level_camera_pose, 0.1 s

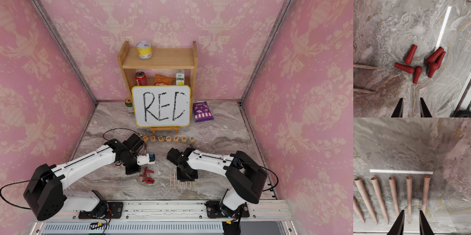R 50 843 260, 3 100 -4, 100 -3 4, 20. L -204 798 297, 19 98 1, 22 -4 -97, 23. Camera 874, 0 78 63, 100 1 0
R513711315503600496600497504020 L449699324519598501522496403023

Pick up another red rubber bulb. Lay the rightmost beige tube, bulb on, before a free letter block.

R516711314501600499600499505021 L452701325513599500510499401022
